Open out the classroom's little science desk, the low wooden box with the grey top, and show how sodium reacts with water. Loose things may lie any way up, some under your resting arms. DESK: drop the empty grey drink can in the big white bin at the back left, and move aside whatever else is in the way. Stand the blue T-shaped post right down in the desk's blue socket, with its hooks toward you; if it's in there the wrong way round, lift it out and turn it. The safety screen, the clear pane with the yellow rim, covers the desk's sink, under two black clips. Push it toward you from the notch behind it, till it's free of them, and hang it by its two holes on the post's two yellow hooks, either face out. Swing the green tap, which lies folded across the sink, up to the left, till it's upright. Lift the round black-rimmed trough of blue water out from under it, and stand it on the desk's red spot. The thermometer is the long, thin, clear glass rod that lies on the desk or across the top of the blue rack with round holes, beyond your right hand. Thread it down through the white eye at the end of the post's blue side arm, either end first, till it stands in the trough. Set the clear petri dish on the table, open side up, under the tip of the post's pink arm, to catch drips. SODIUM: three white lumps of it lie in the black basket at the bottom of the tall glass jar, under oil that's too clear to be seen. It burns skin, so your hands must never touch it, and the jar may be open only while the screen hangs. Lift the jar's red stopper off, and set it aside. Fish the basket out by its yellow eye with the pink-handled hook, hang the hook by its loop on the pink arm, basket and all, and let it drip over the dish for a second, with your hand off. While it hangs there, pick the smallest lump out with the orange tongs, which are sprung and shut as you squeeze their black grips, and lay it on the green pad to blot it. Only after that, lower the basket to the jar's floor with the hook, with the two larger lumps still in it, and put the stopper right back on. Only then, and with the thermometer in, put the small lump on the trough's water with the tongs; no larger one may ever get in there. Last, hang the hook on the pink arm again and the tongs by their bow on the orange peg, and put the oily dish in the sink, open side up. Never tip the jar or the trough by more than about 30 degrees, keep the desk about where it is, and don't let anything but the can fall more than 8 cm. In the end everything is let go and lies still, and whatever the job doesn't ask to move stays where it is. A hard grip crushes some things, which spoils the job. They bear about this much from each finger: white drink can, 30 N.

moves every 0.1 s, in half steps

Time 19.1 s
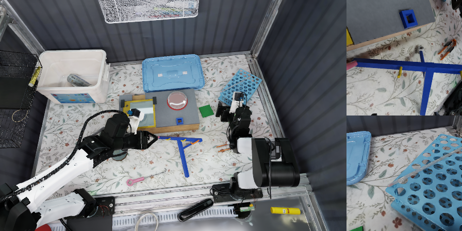C563 R557704372500536593600508498093 L474689322569564534573437473046

L553506462495510486500
L553508464495512486500
L553514460493512487500
L549518460493512489500
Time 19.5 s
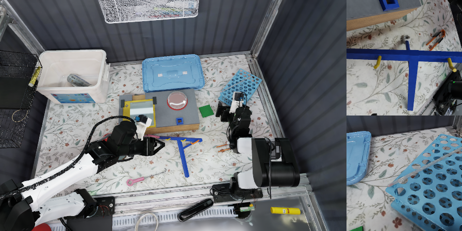C563 R557704372500536593600508498093 L481691316574561529567432471046

L534510475495508492500
L526508480496508496500
L522510480496508498500
L520516476496510500500
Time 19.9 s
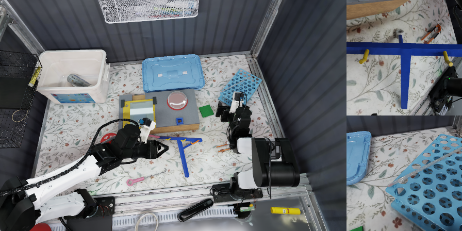C563 R557704372500536593600508498093 L484693314576560526565430470046

L518518475496510502500
L516518477496508502500
L514516479496508502500
L514516479496508502500
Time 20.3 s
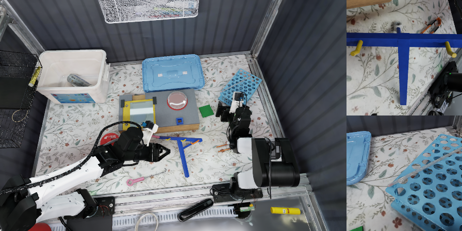C563 R557704372500536593600508498093 L485694311576560523565430470046

L512516481496508502500
L511512483496506502500
L507510487496506502500
L507508489
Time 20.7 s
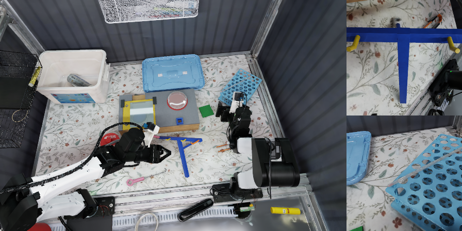C563 R557704372500536593600508498093 L486696310576561522565430470046

L507506491
L507506491
L507506491
L505504492
L504500494
